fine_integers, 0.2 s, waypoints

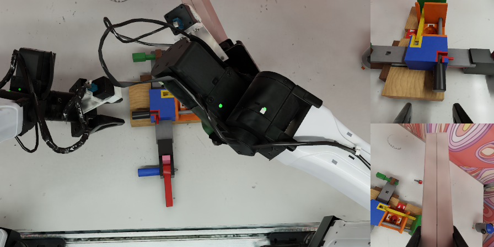R 295 -80 289, 78 -7 -62, 31 -82 48, 31. L 281 102 67, 10 -84 -54, -99 -12 1, 44. Camera 0 0 854, 31 -5 -95, -3 -100 4
29539,-8043,28932,24637,7324,11643,3087,28084,10216,6743,17277,-15272,9369,4360

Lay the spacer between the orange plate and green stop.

30844,-10650,28488,21452,11063,8383,0,26105,15961,6838,20895,-14902,6477,4386
